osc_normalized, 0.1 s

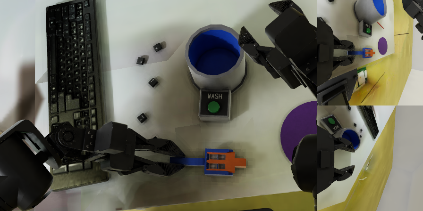R 479 -288 179, 83 31 -47, 45 -86 24, 55. L 268 -94 28, -14 -75 -64, -99 17 2, 15. Camera 117 -222 849, 31 18 -93, -9 -97 -22

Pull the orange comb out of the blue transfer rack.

[-0.029, 0.093, 0.060, -0.134, -0.120, 0.123, 0.27, 0.033, 0.041, 0.122, -0.087, 0.128, 0.073, 1.00]
